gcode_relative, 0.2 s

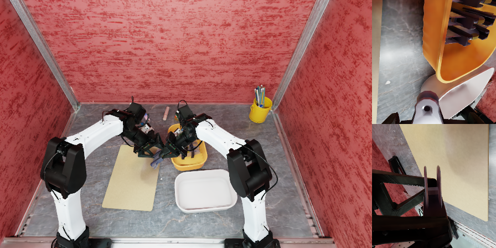R 313 28 152, -20 73 -66, -32 -68 -66, 7. L 343 52 128, -10 -61 -78, 22 -78 58, 59. Camera -128 -62 888, 63 0 -77, 0 -100 0

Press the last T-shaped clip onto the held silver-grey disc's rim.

T1 G91 G1 X-0.2 Y-0.2 Z-0.4 A0.0 B0.0 C0.0 S0.0
T2 G91 G1 X0.0 Y-0.1 Z0.0 A0.0 B-0.1 C-0.3 S17.5
